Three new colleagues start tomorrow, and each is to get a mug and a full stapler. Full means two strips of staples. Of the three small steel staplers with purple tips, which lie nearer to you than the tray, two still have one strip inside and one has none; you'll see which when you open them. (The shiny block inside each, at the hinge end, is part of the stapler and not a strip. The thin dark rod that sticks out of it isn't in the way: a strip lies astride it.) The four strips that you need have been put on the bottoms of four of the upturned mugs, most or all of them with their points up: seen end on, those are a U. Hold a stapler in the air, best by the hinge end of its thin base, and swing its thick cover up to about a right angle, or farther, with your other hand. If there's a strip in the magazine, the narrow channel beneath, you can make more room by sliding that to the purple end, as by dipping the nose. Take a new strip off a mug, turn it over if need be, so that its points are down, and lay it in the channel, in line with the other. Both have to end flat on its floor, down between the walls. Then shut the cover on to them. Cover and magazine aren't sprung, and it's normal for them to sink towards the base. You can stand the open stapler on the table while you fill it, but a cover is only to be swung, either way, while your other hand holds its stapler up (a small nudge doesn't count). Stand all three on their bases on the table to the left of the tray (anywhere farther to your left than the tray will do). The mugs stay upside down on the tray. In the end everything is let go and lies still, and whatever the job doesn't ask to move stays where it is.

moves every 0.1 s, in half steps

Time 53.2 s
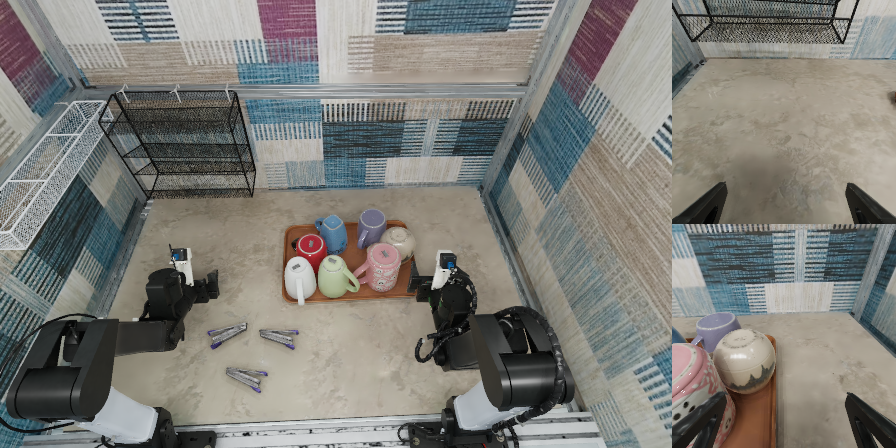C551 R560697374500520598600505499093 L408706377498547588600499502092

R501516473485500499460 L494500494498500499460
R504532446471502498460 L487500489496498499460
R503532442471502498462 L486498487496498499466
R494514437478498497483 L482492485498498499487
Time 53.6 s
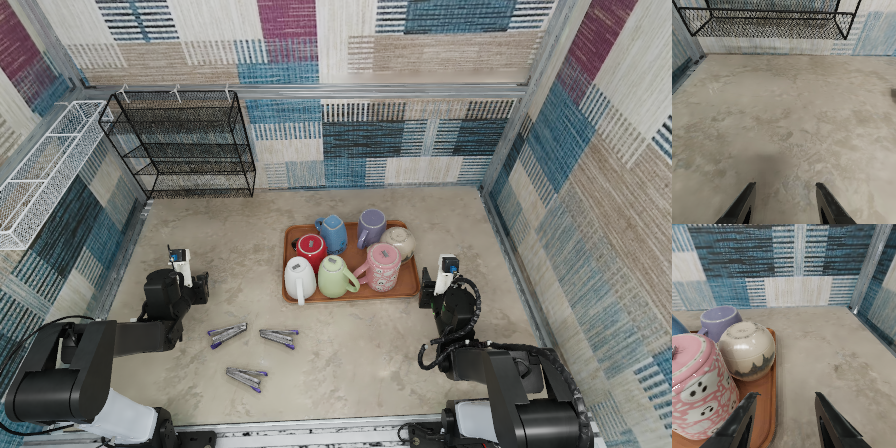C551 R560696368500525597600504499041 L407707376498549587600499503043

R485506433479496495491 L482492485500498500493
R477488424484492492500 L480492485
R485494446487494494500 L487494489
R468516464484488490500 L485492488499500502500
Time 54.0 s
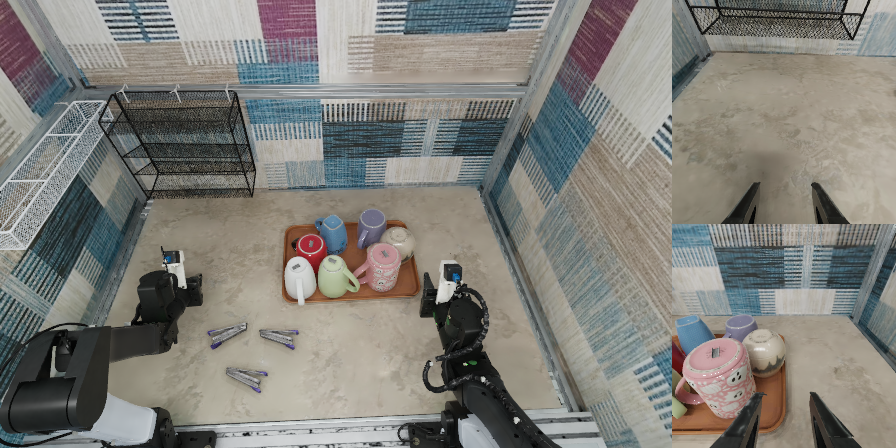C551 R557687359496522597600503503037 L404706375497549587600498504040

R445526481484482486500 L481488487497498501500
R427506485493474485500 L474488483
R423490490497472484500 L471486479497496501500
R424480495501472485500 L470488477
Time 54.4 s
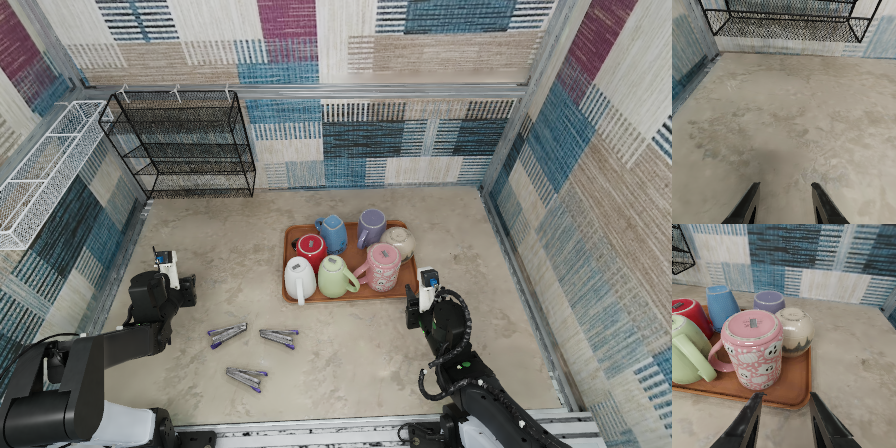C551 R545692356482531593598497520037 L400704373495549587600498507040

R427476498501474485500 L472492478
R424486499499474485500 L472492478496498501500
R423492497497472484500 L472492476
R425494495494474485500 L474490478497498501500
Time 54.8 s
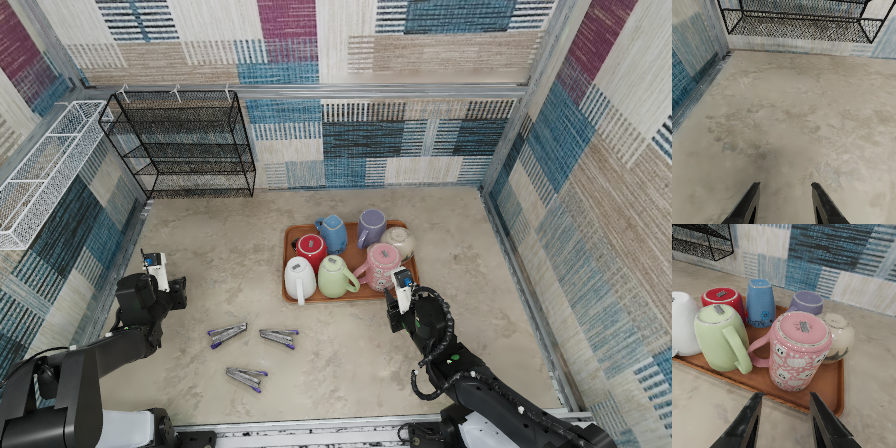C551 R532693354469536588593490537037 L395702370493551586600497509040

R424492495496472486500 L472488478
R417492495496472486500 L472490478497498501500
R424496495494472485500 L474490478
R420496493494470485500 L474488478497498501500
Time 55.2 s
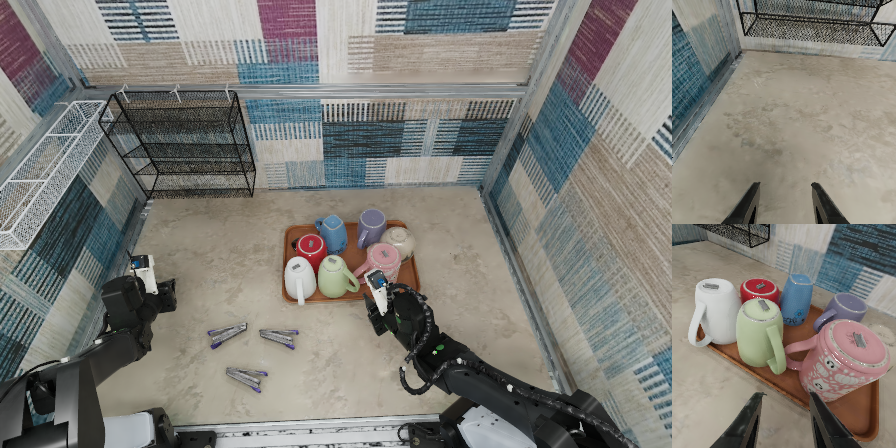C551 R520694353459543580585485551037 L390701367491551585599497512040

R418496493494470485500 L474488478
R419498491494470487500 L475486481497498501500
R415500488492466487500 L472482482
R413502487490466486500 L472480484499498502500
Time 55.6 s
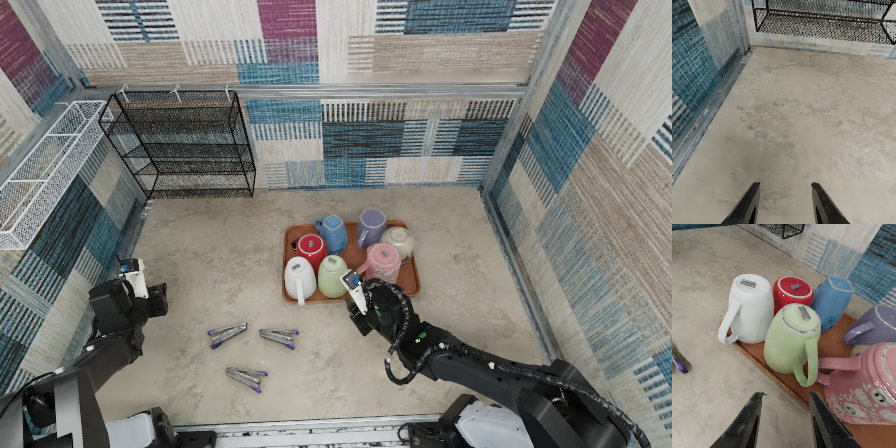C551 R508695352451550571575482564037 L385700363489553584599496515040

R416500486491466489500 L470476488
R411504482490464486500 L467470491502498505500
R412508480488462485500 L465464492504498506500
R416506479490466486500 L467464493504498506500
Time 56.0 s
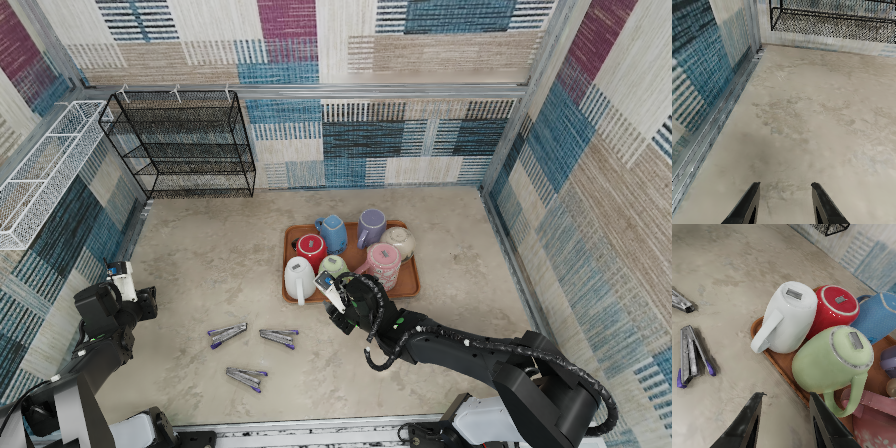C551 R495697351444558559561480577037 L380699360486554583598497519040

R417508478488464485500 L465462492504498506500
R414510474486462485500 L463462491504498506500
R421510477488464485500 L465464492504498506500
R418512474486464485500 L480470497504500506500
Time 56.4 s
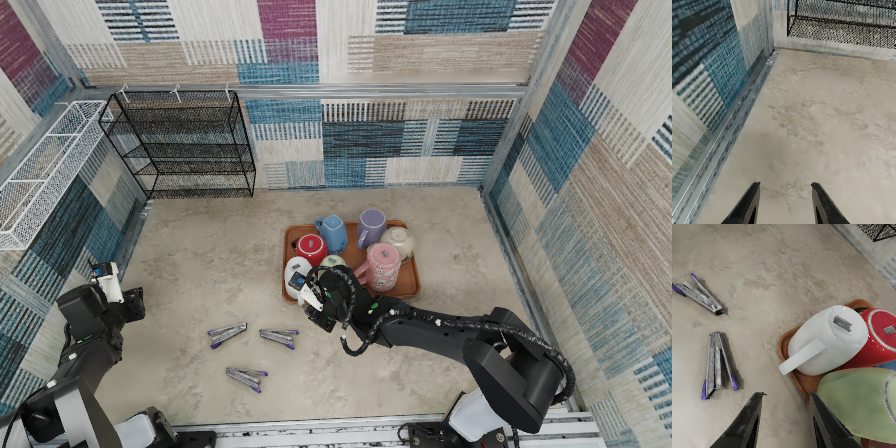C551 R483698350440564548548481585037 L374696358483553583598498522040

R417516469485462482500 L493476502502504505500
R423514471484464484500 L498478506503504503500
R424516468484462484500 L496478505505504504500
R423518465481460481500 L495476507505502504500
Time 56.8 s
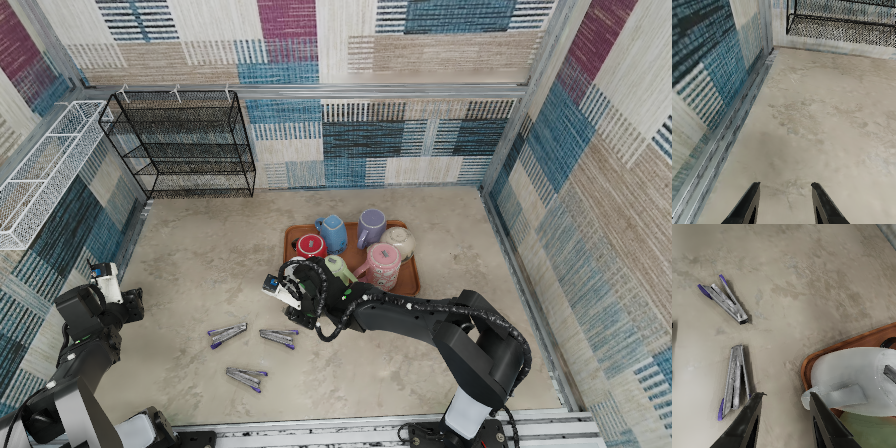C551 R470700348439572533531483594037 L374696358483554583598498521040

R430518465483464481500 L495476507505502504500
R426520462481462481500 L495478507505502504500
R430524457480460478500 L497486503
R439522462481464481500 L498496499
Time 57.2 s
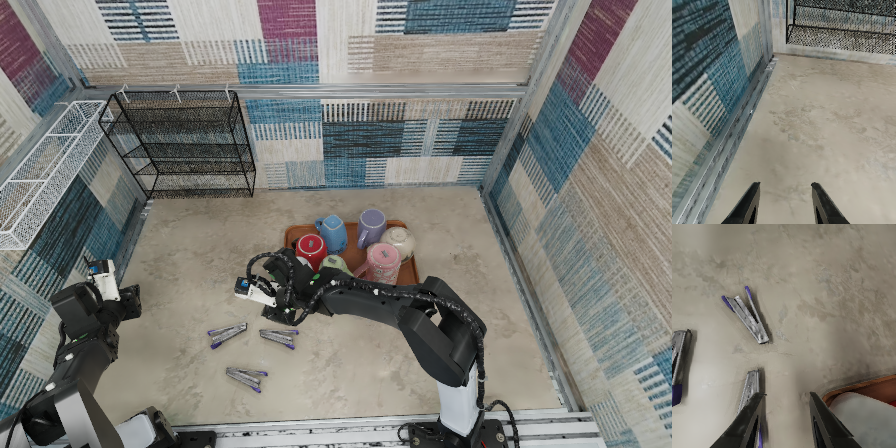C551 R456701347440578519513487598037 L373693358483552584598499520040

R438524458480462478500
R438526453478460473500
R444522460481464476500
R447524458482466479500
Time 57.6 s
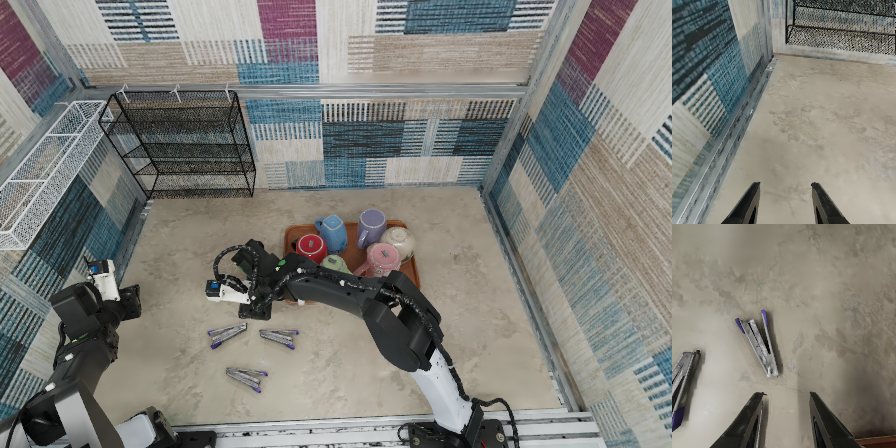C551 R443702346445583506497491600037 L373693358483552584598499520040

R459528460484468480500
R454524467484470484500
R461524467486472485500
R485522465486480487500
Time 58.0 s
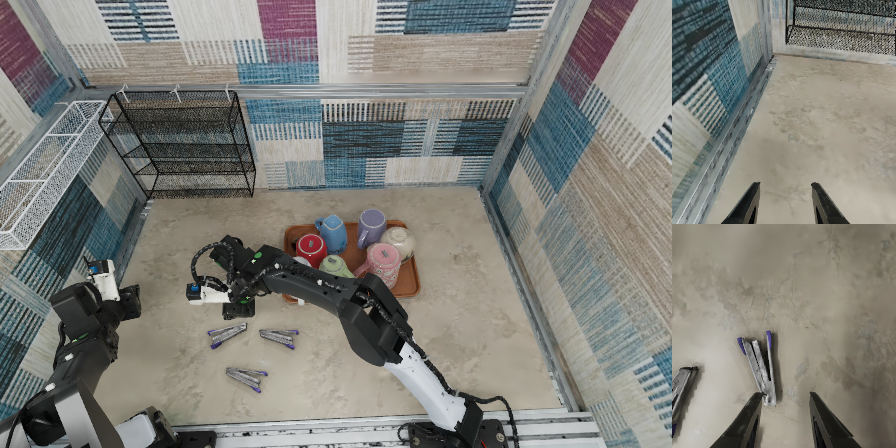C551 R434704346448585498485493599037 L373693358483552584598499520040

R497528465487484487500
R503532467487488489500
R496532473490490492500
R494532475490492492500
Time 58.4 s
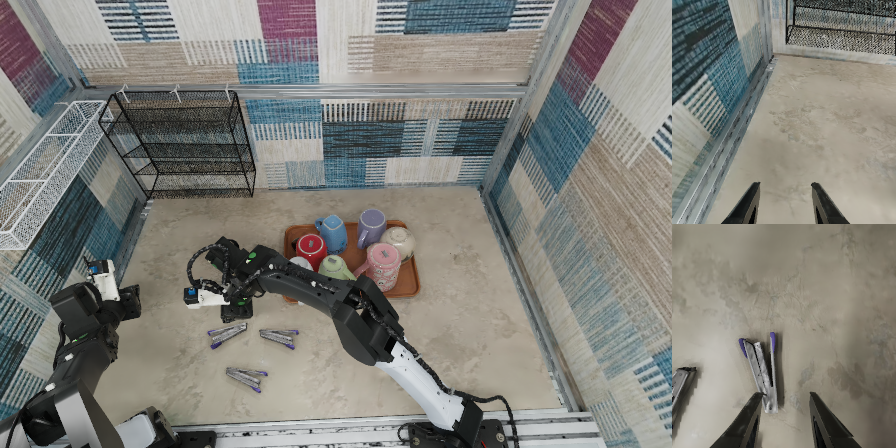C551 R433707345451587495482495598037 L373693358483552584598499520040

R494528475491492495500
R491524476491492495500
R493522478493492495500
R490522480493492495500
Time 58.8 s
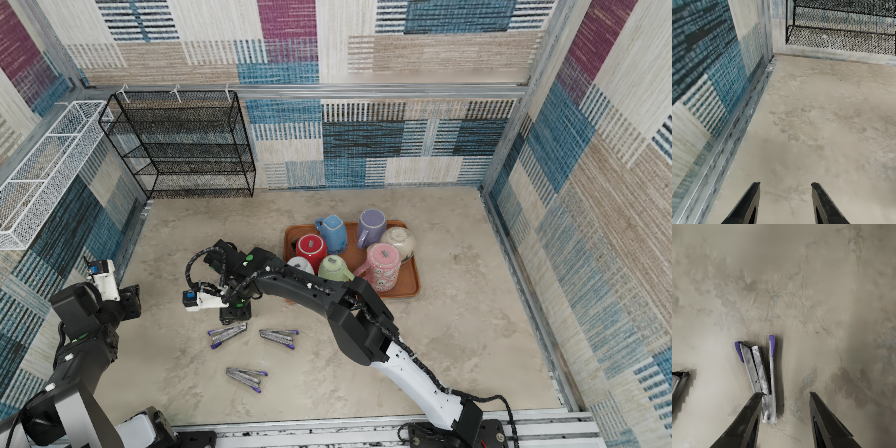C551 R431710346452587494480495598037 L373693358483552584598499520040

R495520477491492495500
R500516477491494495500
R503512473491494495500
R503510473491494497500
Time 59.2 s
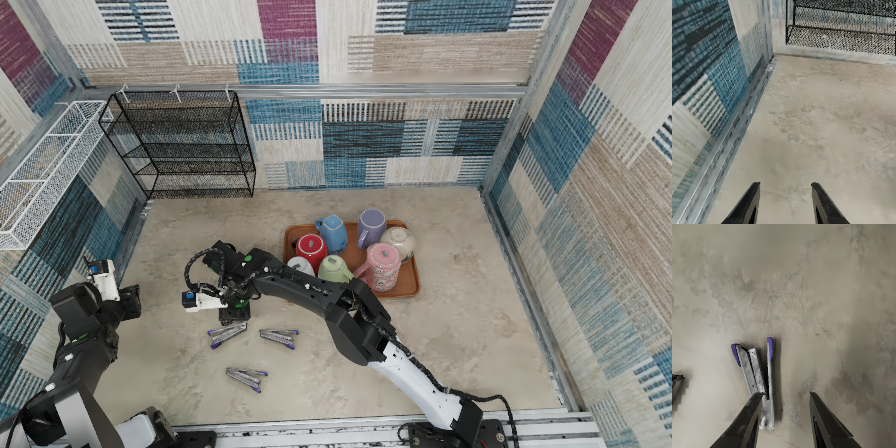C551 R431711346452587494480495598037 L373693358483552584598499520040

R505510474491494497500
R505510474491494497500
R504510476493496495500
R504510482495496496500
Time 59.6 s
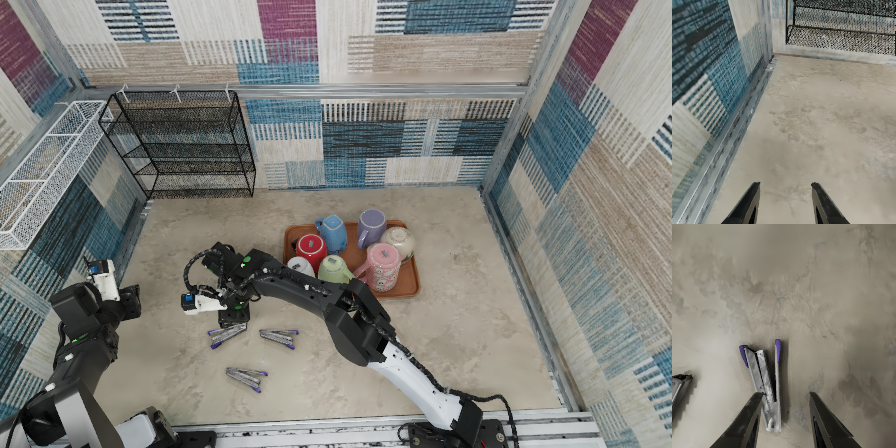C551 R431711344452587492478497598037 L373693358483552584598499520040

R504508489
R505508498
R504508501
R503506503
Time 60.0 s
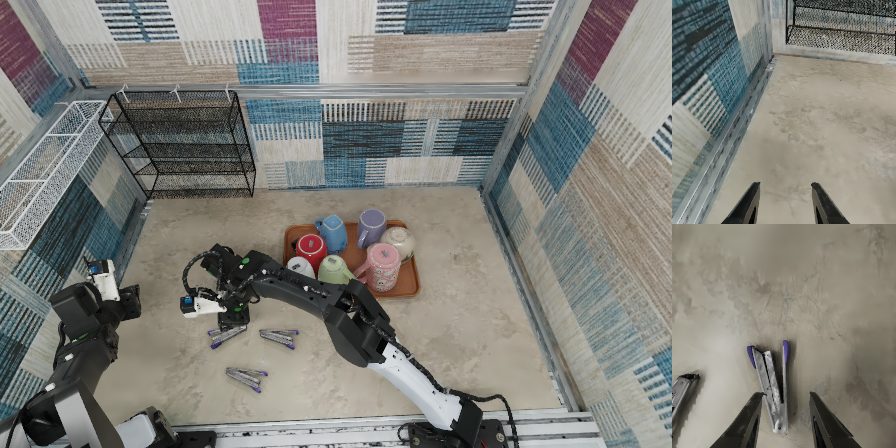C551 R431711342453588490477499597037 L373693358483552584598499520040

R503506503
R503506503
R503504503
R501502504
R501500504
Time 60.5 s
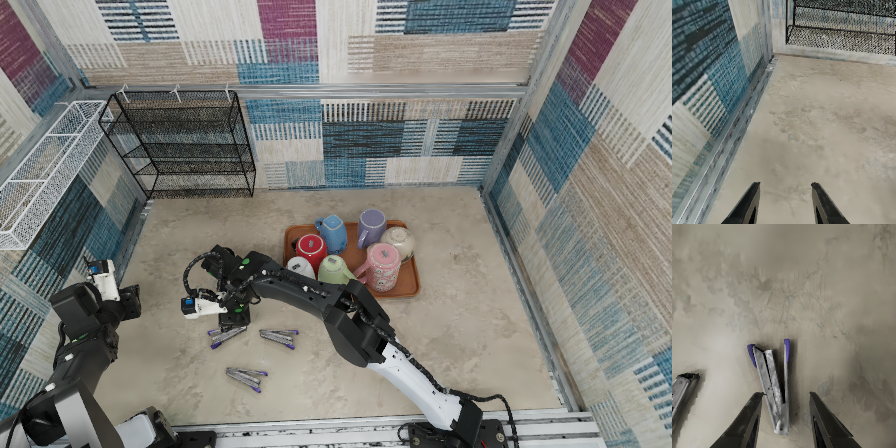C551 R431712342454588489477500597037 L373693358483552584598499520040

R501498504
R499496504
R499496504
R499496504
R499496504
R499496502
R497496501
R484478505500500517476
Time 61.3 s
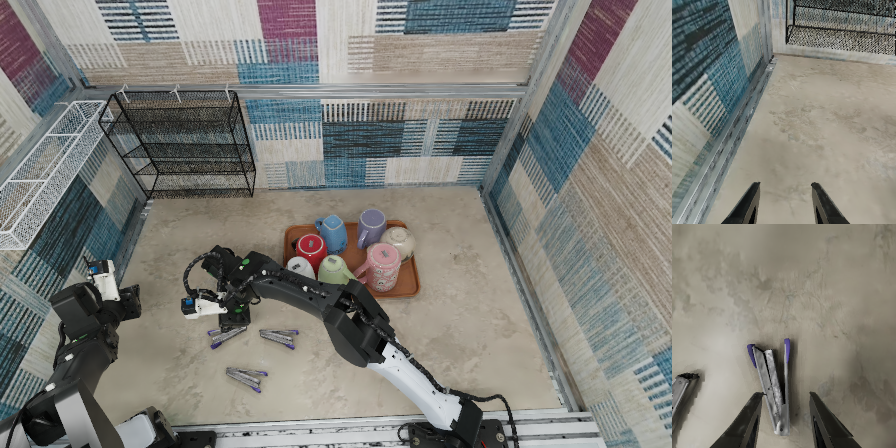C551 R431713342454588489477500597032 L373693358483552584598499520040

R469460510502500532476
R473450505498502542488
R478420509498504548500
R475410512502506543500
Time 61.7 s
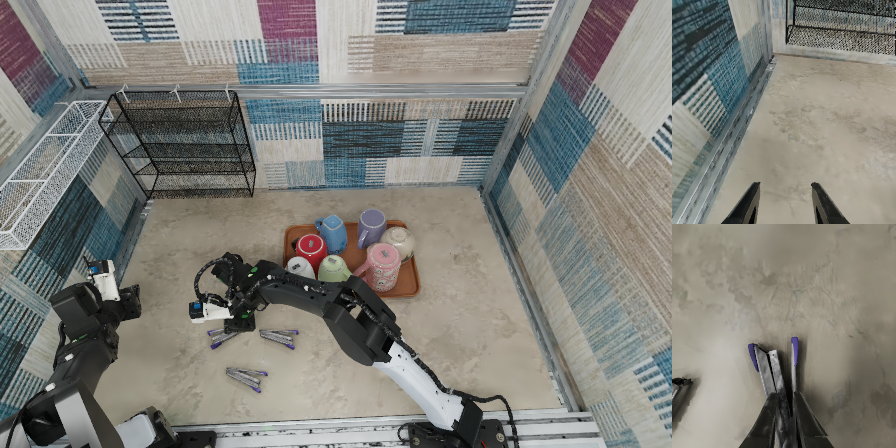C551 R432717341447583486477502597014 L373693358483552584598499520040

R471424511503504533500
R472448507503502522500
R482466502500502513500
R487476500499502508500
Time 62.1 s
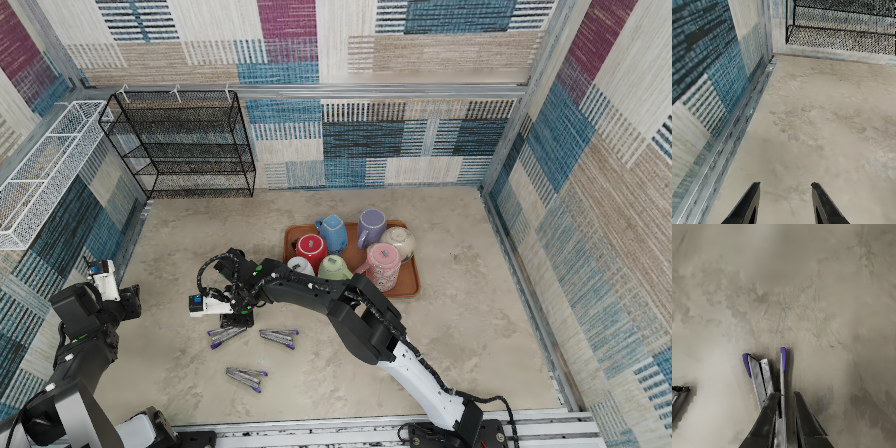C551 R430714342441580487478499597014 L373693358483552584598499520040

R490482499498502506500
R490488499
R490494499497502503500
R490496499
R492494499
R490492499
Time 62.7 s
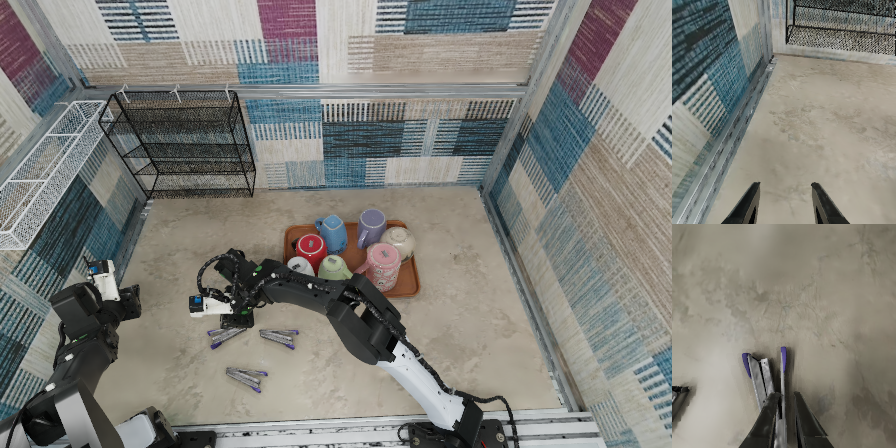C551 R430715342441580487478499598014 L373693358483552584598499520040

R490490499
R490490499
R490490499
R490490499
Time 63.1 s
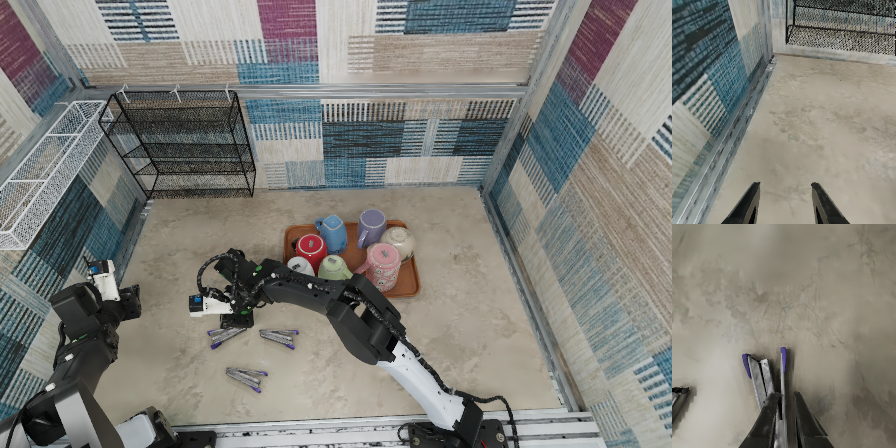C551 R429714342441580487479500598014 L373693358483552584598499520040

R492490499
R494494500
R496496499
hold
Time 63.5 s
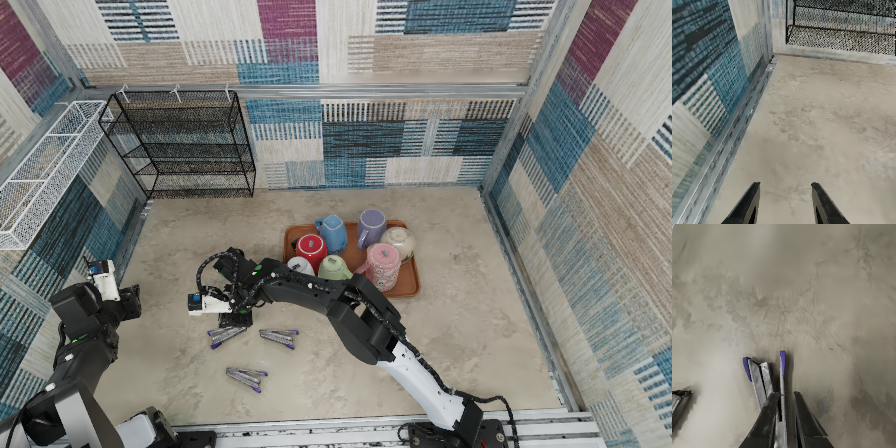C551 R429714342440579487479501598014 L373693358483552584598499520040

hold
R489510496
R479520493500498500500
R470532490
R465538484499496497500
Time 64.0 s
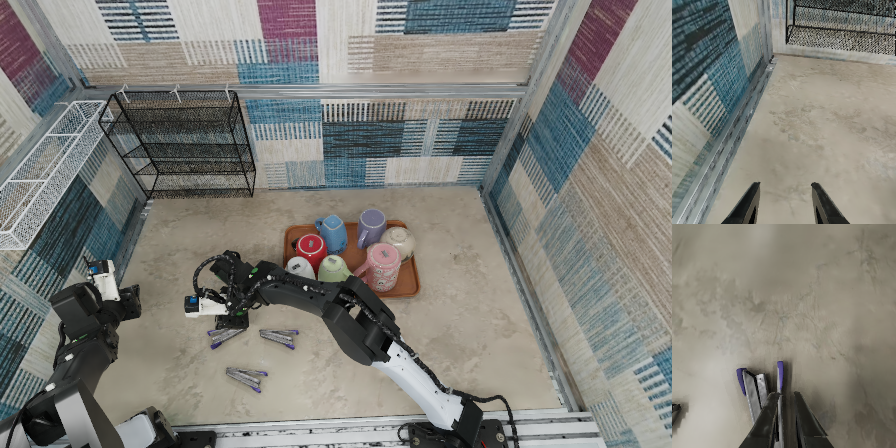C551 R425717342440578486478501598014 L373693358483552584598499520040

R469538485
R472534488
R487520494
R496510499
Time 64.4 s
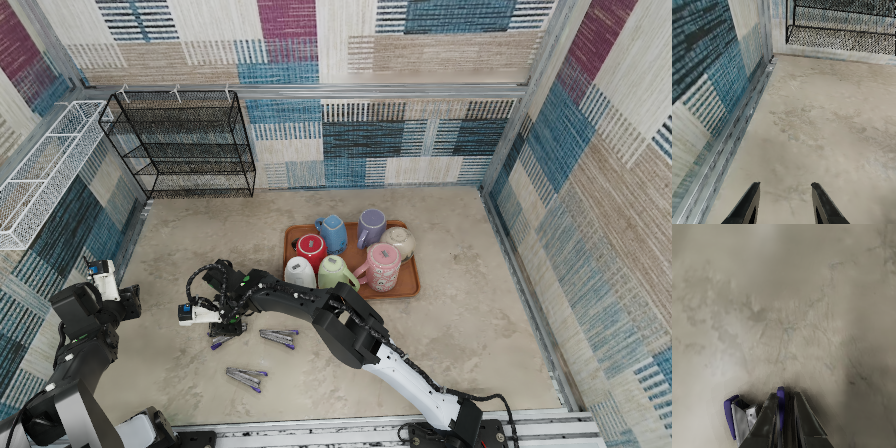C551 R421722340440579485477501597014 L373693358483552584598499520040

R500500500501500498495
R502500501501500498495
R502500501501500498494
R504504499499500497495
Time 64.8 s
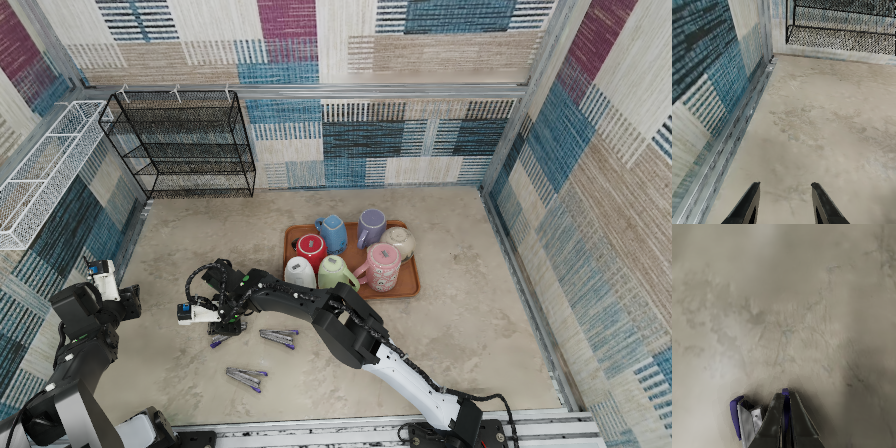C551 R421721340440578485477501597006 L373693358483552584598499520040

R504504499499500497495
R504504499
R504504499
R504504499501500498504
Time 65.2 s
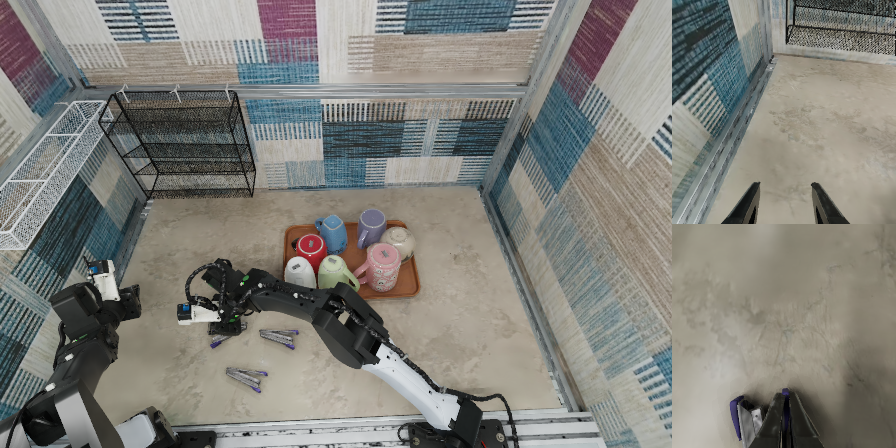C551 R421721340440578485477501597006 L373693358483552584598499520040

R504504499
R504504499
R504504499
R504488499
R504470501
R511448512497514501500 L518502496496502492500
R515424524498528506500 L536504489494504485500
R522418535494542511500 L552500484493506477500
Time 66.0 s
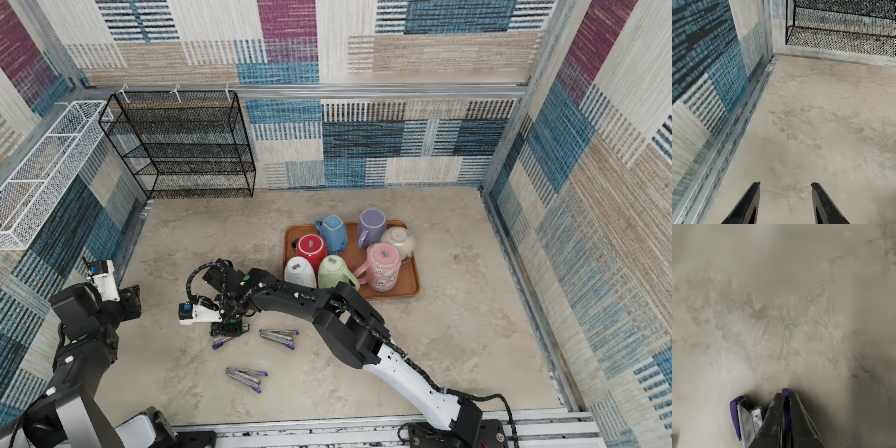C551 R423721339442580484482506598006 L375692358484552584598497520040

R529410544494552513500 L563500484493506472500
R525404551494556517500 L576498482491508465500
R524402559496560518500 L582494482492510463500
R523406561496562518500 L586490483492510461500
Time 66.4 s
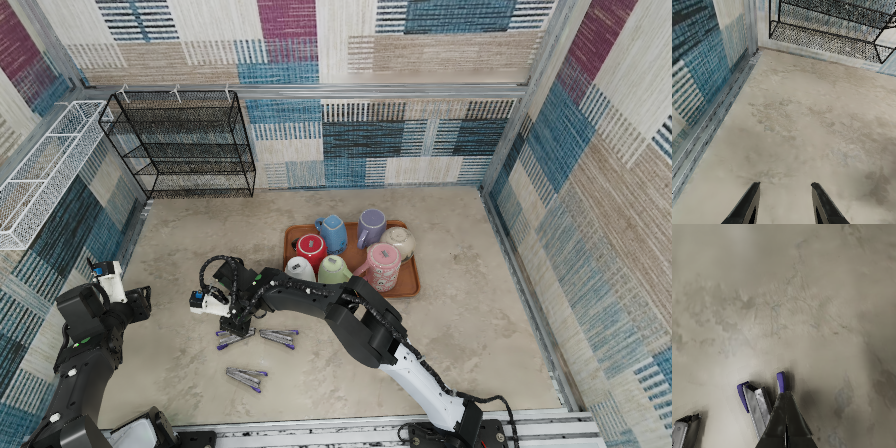C551 R430716341440580493506514599000 L384690355493554584597485517040

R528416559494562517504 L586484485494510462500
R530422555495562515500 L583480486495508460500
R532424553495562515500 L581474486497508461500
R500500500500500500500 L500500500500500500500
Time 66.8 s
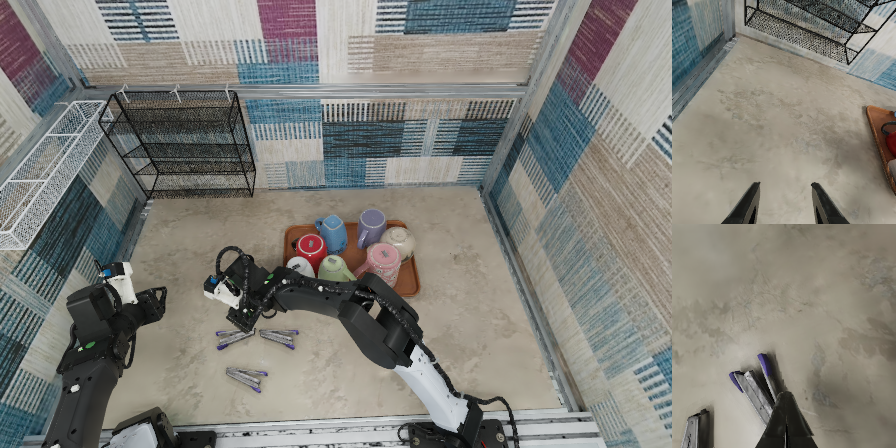C551 R436713344441580502530520593000 L395688353505554584595471514040

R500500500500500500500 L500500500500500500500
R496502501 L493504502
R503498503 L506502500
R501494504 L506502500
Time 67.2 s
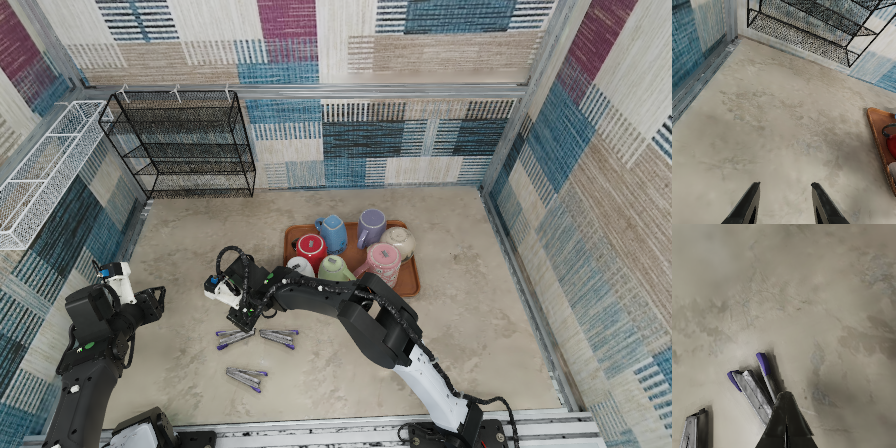C551 R436714344441581502530520594000 L394688353503554584595471515040

R501494504 L506502500
R501494504 L506502500
R503498499503494497516 L478506509500500513500
R505502493505488491516 L447510518502496524500
R506504489504486489511 L437510523503494528500
R497498490508478488500 L429512522502494530500
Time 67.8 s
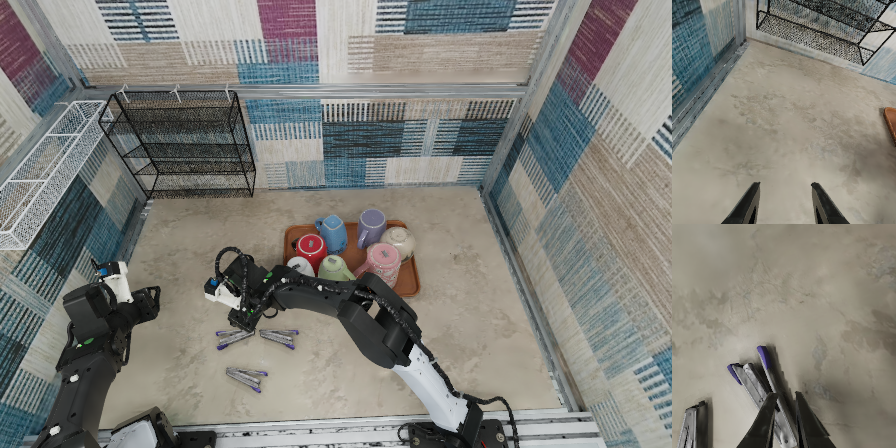C551 R437714343444583500527518595016 L388690355498555584596478517040

R491498489512476489500 L437510518502496530500
R489500488512474489500 L439510517503498528500
R493502485512476489500 L449508514502498526500
R495502490509482493500 L467504510502500520500
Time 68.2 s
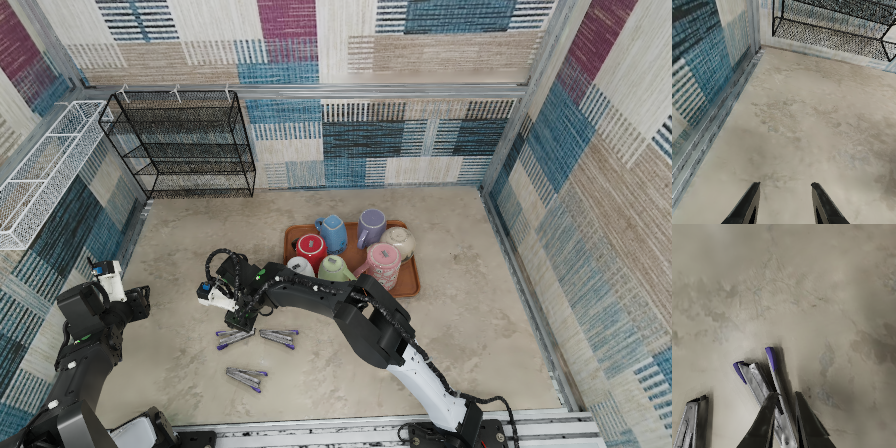C551 R436714342448585497517514598016 L380693357490554583598489519040

R491500490514474490500 L481500506502500513500
R484500490518468489500 L488498504501500509500
R484498492518470491500 L491500501
R489500488516474491500 L491502501
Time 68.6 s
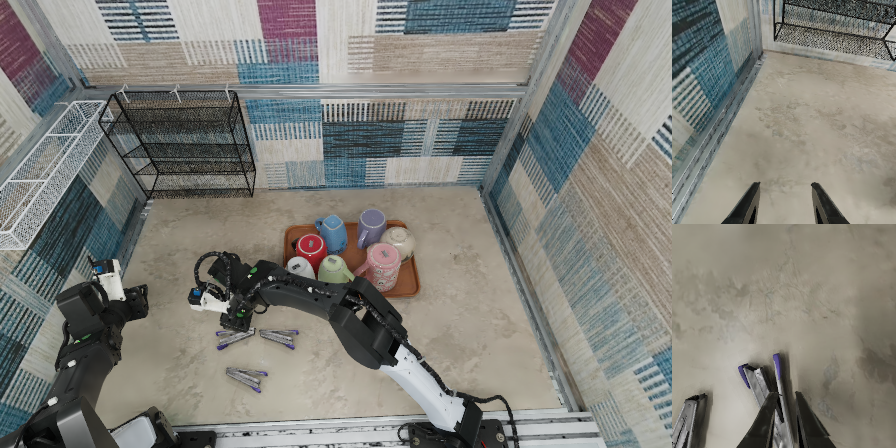C551 R433713341450587495505508600016 L379692358489553584598492518040

R493502491514478490500 L491504501
R489500496515478493500 L494504500
R487500495515478493500 L496502501
R489500494515480494500
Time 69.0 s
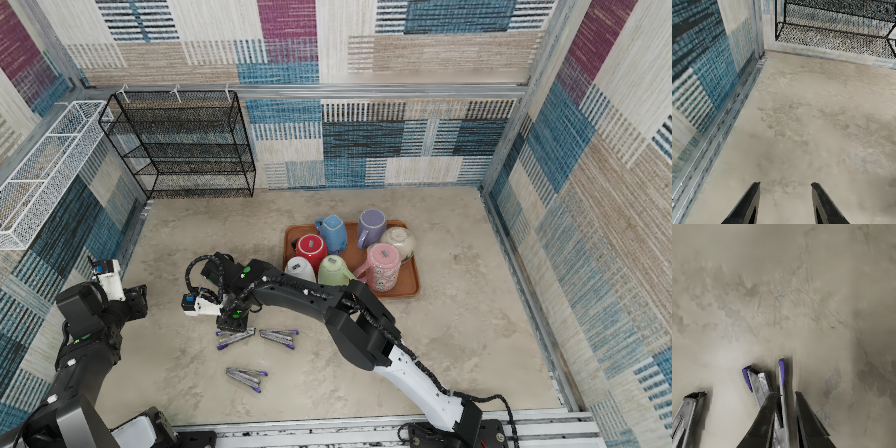C551 R431713340453588495495503600016 L379692358488553584598494518040

R493500495512484496500
R499502497508490494500
R499502502508494496500
R497502501505496498500
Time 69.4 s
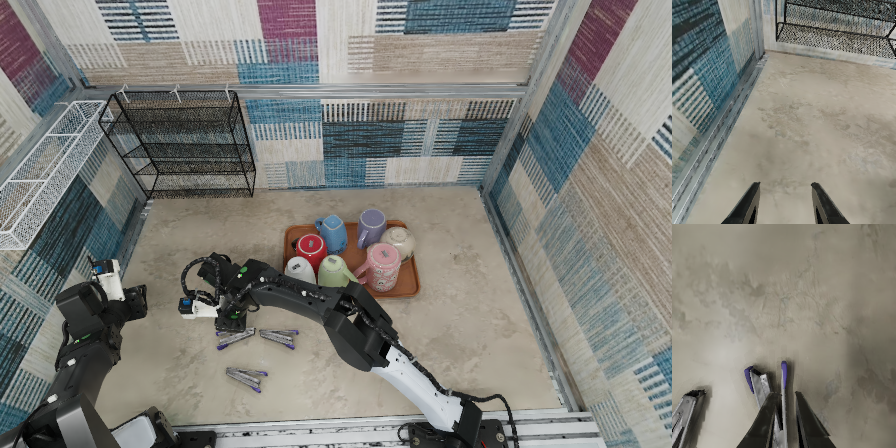C551 R430713340454588495491501600016 L378692358488553584598494518040

R499502502505498498500
hold
hold
hold
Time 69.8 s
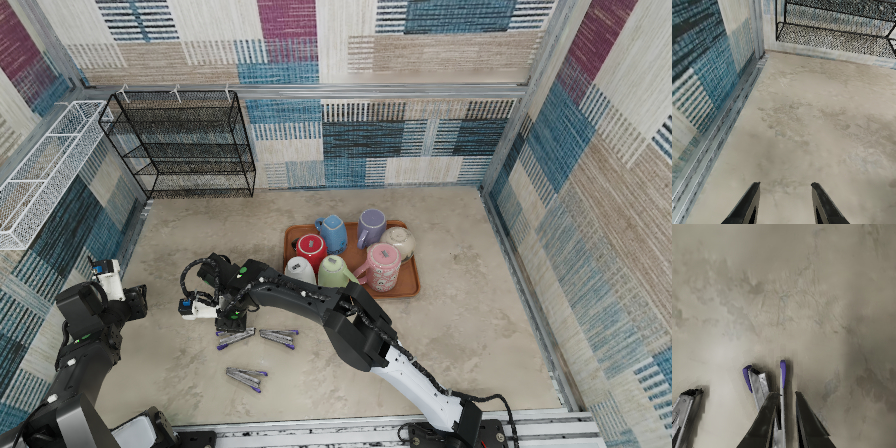C551 R431713340455589496490500599016 L378693358488553584598494518040

hold
hold
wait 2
R496508501
R492516499
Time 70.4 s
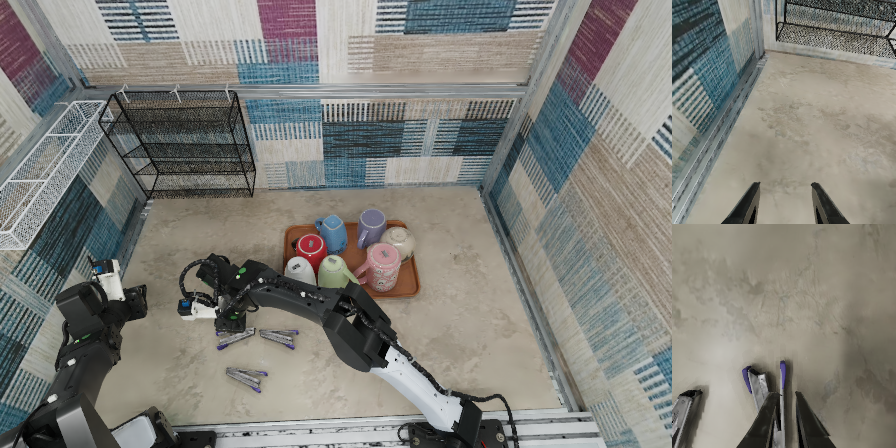C551 R430713340455589496490499599016 L378693358488553584598494518040

R486528497499498497500
R482532496
R484524497
R491520497
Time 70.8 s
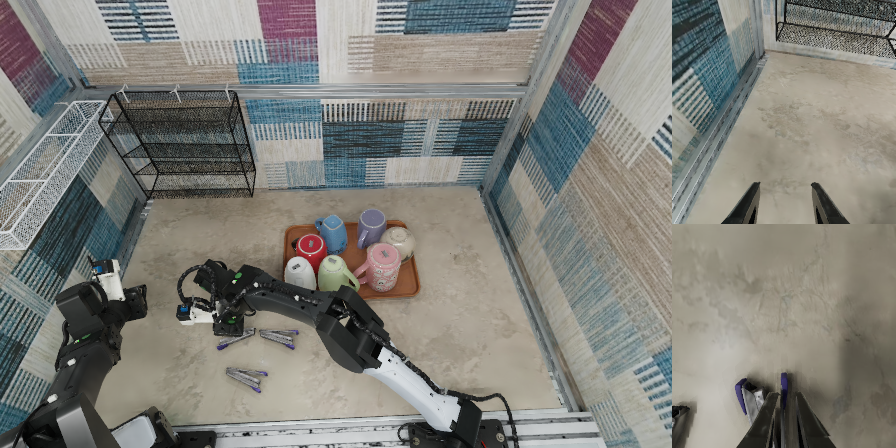C551 R428719339457590495489500599016 L378693358488553584598494518040

R489512501
R489510502
R489514501499500502500
R487514500
